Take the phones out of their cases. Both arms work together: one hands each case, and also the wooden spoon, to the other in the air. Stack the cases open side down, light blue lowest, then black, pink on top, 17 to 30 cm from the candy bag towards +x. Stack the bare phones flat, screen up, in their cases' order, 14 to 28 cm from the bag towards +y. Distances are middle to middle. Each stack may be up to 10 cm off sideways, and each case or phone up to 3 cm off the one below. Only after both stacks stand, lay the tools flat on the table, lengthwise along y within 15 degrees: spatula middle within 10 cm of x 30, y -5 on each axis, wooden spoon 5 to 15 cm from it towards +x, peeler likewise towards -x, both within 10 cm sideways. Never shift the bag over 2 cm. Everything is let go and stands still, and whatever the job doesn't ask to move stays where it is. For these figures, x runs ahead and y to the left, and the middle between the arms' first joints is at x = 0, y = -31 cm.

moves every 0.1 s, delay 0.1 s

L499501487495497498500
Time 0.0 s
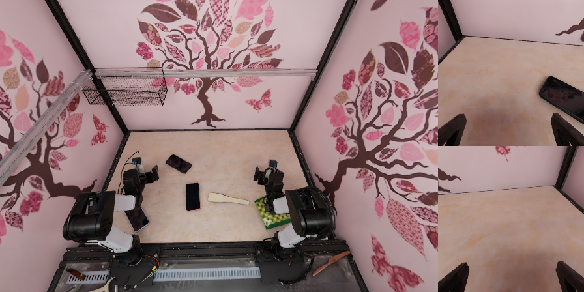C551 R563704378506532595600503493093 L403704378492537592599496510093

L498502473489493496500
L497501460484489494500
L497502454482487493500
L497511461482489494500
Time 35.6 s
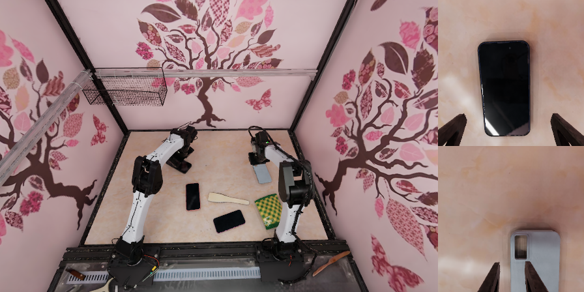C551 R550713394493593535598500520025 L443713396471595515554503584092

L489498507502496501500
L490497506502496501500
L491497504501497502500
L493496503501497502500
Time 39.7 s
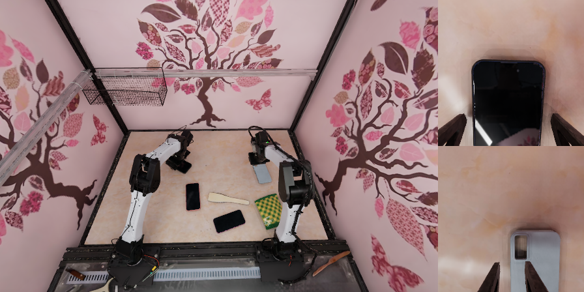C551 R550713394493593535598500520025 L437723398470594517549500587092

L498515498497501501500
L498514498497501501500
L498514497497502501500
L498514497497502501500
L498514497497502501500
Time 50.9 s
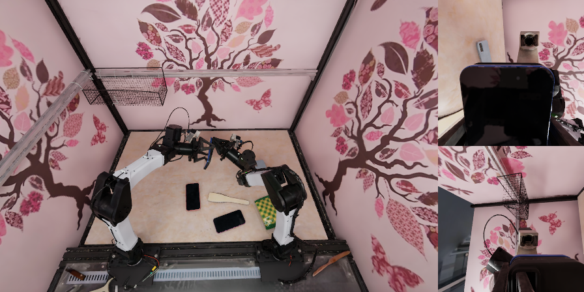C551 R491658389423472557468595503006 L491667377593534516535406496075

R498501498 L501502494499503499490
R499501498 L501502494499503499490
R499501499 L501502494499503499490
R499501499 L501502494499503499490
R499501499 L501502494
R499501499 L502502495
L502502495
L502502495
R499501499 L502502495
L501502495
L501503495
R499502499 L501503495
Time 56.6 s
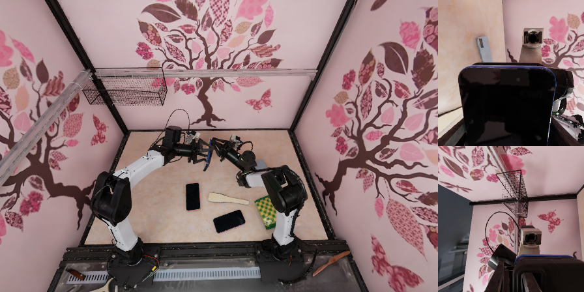C551 R491658387422472556469595504016 L491669376593533513534406496074

R498500501 L528496476500508499490
R498500501 L522496482500506499490
R498500501 L517496486500505499490
R498500501 L514496489500504499490
R498500501 L512496491500503499490
R498500500499501501484 L510496493
R498500501499501501484 L508496495500502499490
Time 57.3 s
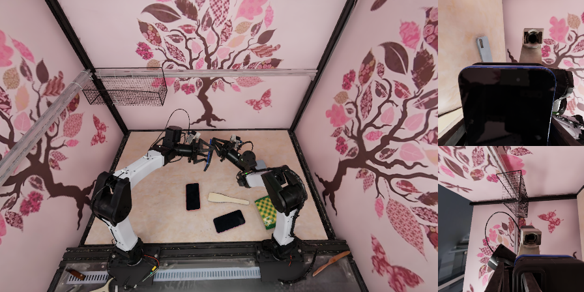C551 R491658387422473556470595504007 L491668375594533513534406495074

R498498500500501501495 L505498497500501500490
R498498501500501501495 L503498499500500500490
R499498501500501501495 L501498501
R499498501 L500498502500499500490
R499498501 L500498502
R499498501 L500498502
R499498501 L500498502
R499498501 L500498502
R499498501 L500498502
R499498501 L500498502
R499498501 L500498502
R499498501 L500498502
R499498501 L501498502
R499498501 L501498502
R499498500500501501514 L501498502
R499498499500501501510 L501498502
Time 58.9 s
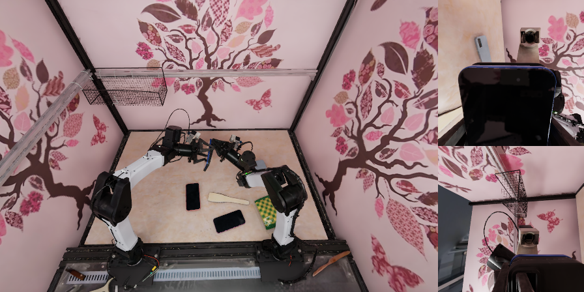C551 R491658387422473556469595503007 L491668375594533512533406495074

R499498499500501501508 L507498496500501501490
L515496490501503500490
L525496481501506500490
L534496472501509500490
L533496473501509500490
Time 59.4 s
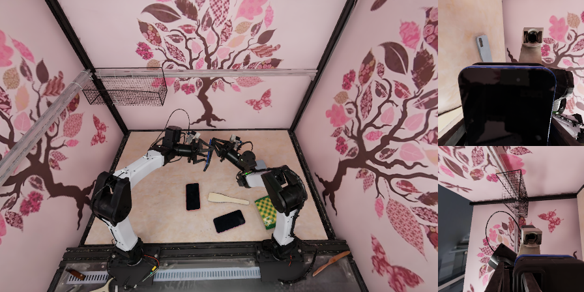C551 R491658387422472556469595504016 L491669375593533512534406496074

R498500500 L533496472501509500490
R497499500 L533495471501510499490
R496499500 L533495471500510499490
R496499500 L532495471500510499490
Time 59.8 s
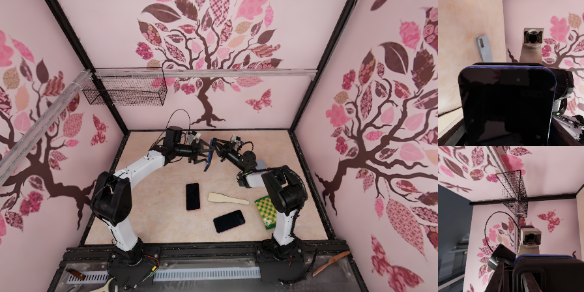C551 R492658387422472556469595504016 L491669375593534513535406496074

R496499500 L525495478500508499490
R496499499 L519495483500506499490
R496499500 L515495487500504499490
R496499500 L512495490500504499490
R496499499 L511495492500503499490
R496499499499501501485 L508495494
R496499500499501501485 L506495496500502499490
R497496500500501502495 L504497498500501500490
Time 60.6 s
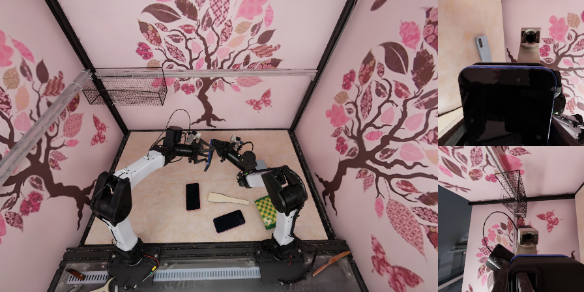C551 R492659387421473556470595503006 L491669375594533513534406495074

R497497500500501501495 L502496500500500500490
R497496500500501501495 L500496502
R497496500 L498497503501499500490
R497496500 L499496503
R498496500 L500497503
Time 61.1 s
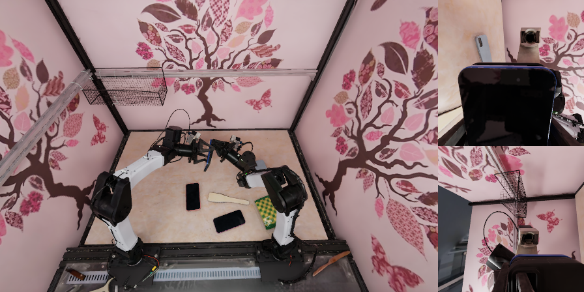C551 R491659387422473556469595503006 L491669375594533512534406496074

R498496500 L500496503
R498496500 L500496503
R498497500 L500497503
R499497500 L501497503
R499496500 L501497503
R499496500 L501497503
R499496500 L500497503
R499496500 L501497503
R499497500 L501497503501498500519
R499497500 L501496503501498500519
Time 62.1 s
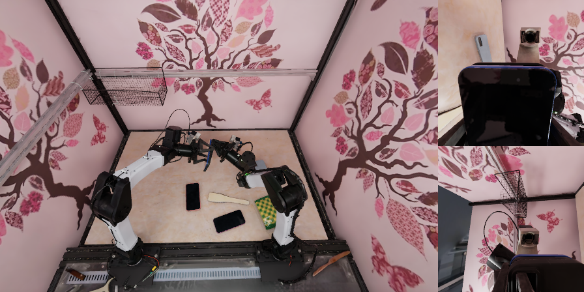C551 R491659387421473556469595503006 L491668375594533511533406496078

R499497501 L500497504501498500515
R507495507500504502495 L495498511502495501500
R509495508500505502495 L494498513502494501500
R508495508500504502495 L494498512502494501500
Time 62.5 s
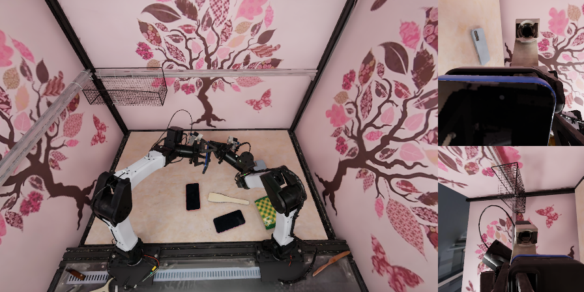C551 R488659385419474553470595502006 L493668372594532508532405495092

R508495507500504502495 L495498511502495501500
R506496505500503502495 L496498509502495501500
R504497503 L492498511501495502500
R504497502 L490499511500495501500
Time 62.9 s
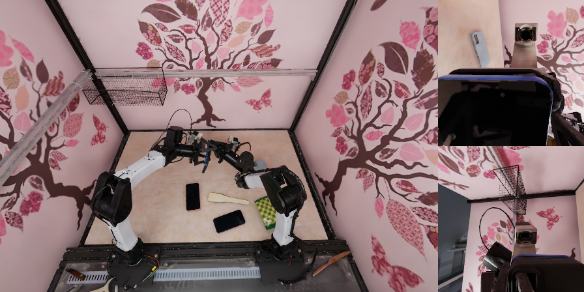C551 R489659386421473555470595503006 L492668374594532511533406495092

R503497502 L490498509500496501500
R503497501 L494498505
R502497501 L495497504
R501498500 L495496504500498501500
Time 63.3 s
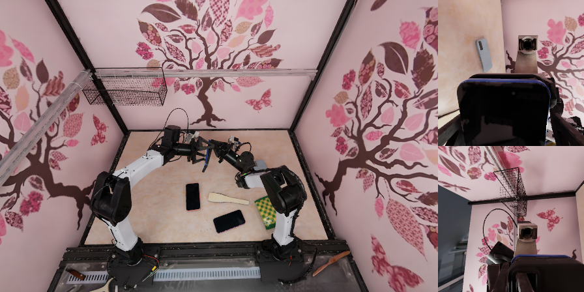C551 R489659386421473556469595502006 L490668377594532514533406496092

R500497499 L493496506
R500498499 L493496505500498501500
R500498499 L495496503
R500498499 L497498501
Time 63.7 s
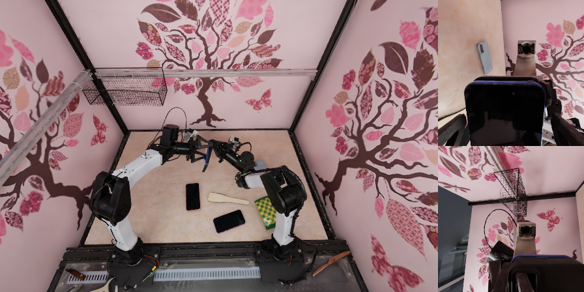C551 R489659386421473556469595502006 L488667379593532517533406496092

R500498499
R500498499 L499498499
R500498499 L499498499
hold
hold
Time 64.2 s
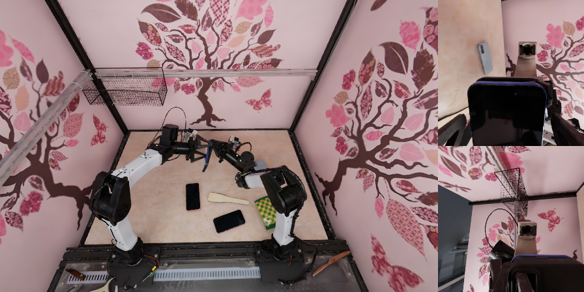C551 R490658386422472555469595503006 L488667379593532517533406496092

hold
hold
hold
hold
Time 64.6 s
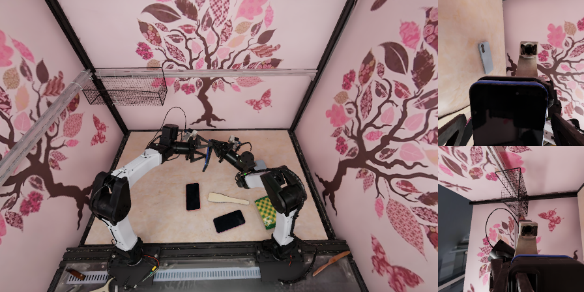C551 R490658386422472555468595503006 L487667378593533516534406497092

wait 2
L498499502500499499500
L496499504
L494499505500498499500
L496498504
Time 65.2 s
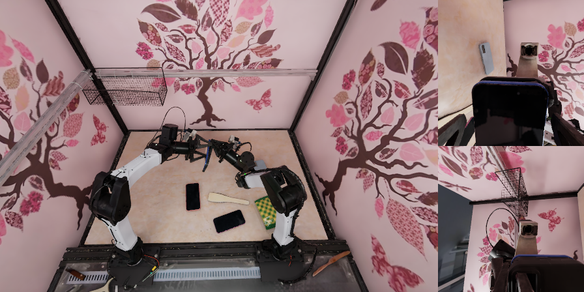C551 R490658386422472555468595503006 L486667379593533517534406497092

L499499501
hold
hold
L501499500500500499465
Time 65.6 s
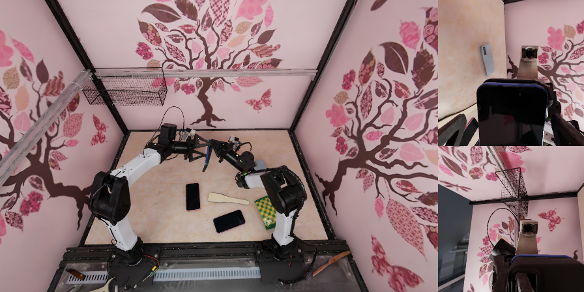C551 R490658386422472555468595503006 L485667380593533518534406497092

L501499500500500499465
L501499500500500499480
L501501499499500500489
L501501499499500500489
